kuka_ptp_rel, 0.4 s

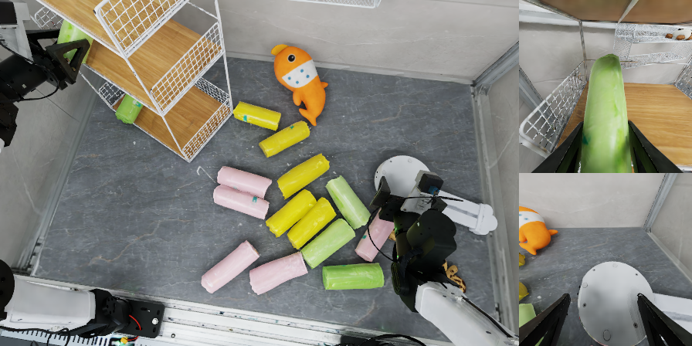R joints 2 87 20 44 7 2, 378 -309 84, 92 -9 -39, -9 -100 1, 88. L joints 26 102 81 4 49 12, 506 414 292, 90 -40 -19, -40 -92 3, 51. Camera 150 -3 723, 31 5 -95, 15 -99 0

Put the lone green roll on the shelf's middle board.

L: PTP_REL {A1 -0.25, A2 0.71, A3 0.04, A4 -0.39, A5 0.28, A6 0.47}
L: GRIP(61.6)
